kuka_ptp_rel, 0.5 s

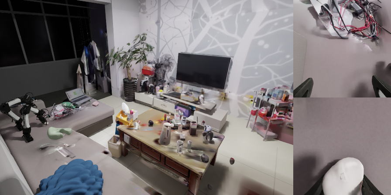R joints 40 103 59 -33 10 38, 290 3 24, 28 1 -96, 1 -100 0, 53. L joints 26 64 65 -52 17 20, 286 286 247, 66 0 -75, 1 -100 0, 94. Camera -313 -2601 1367, 71 59 -39, 64 -77 0

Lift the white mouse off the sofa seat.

R: PTP_REL {A1 0.03, A2 -0.07, A3 -0.24, A4 0.40, A5 0.09, A6 0.05}
R: GRIP(12.8)
